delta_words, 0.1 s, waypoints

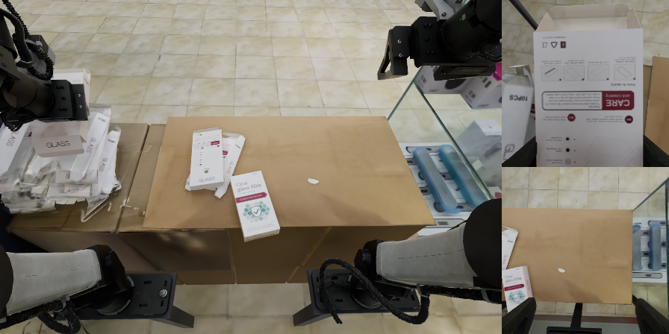R 270 243 366, -2 88 48, 100 1 3, 94. L -375 356 384, -22 81 55, 97 11 23, 82. Camera 555, 1 82 58, 100 -2 0

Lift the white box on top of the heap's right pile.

R left 5 away 24 tipaway 4 cw 2 tipleft 4 close 5 L right 13 up 18 away 42 tipaway 8 ccw 3 tipright 4 close 3
